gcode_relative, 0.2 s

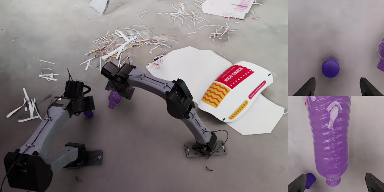R 311 109 105, 23 23 -95, -37 -88 -30, 91. L 245 281 110, 44 3 -90, 15 -99 4, 68. Camera -165 -10 898, 49 -1 -87, -7 -100 -2

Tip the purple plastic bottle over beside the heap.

T1 G91 G1 X0.0 Y0.4 Z0.2 A-0.1 B-0.1 C0.1 S91.9
T2 G91 G1 X-7.6 Y1.3 Z-3.4 A0.1 B0.0 C0.3 S67.7
